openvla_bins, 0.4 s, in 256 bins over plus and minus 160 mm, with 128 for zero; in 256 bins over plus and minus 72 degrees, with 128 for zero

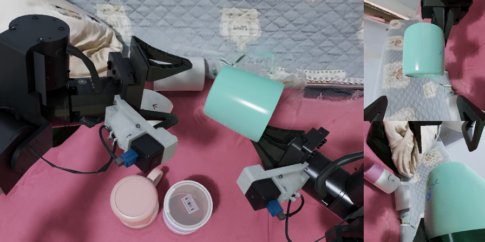R 106 12 536, -73 -58 37, 25 -73 -64, 6. L -9 -37 490, 90 -10 42, -21 74 63, 92. Camera 744, 0 -38 -92

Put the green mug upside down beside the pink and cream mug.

128 128 128 129 128 128 2 128 128 128 128 128 128 255
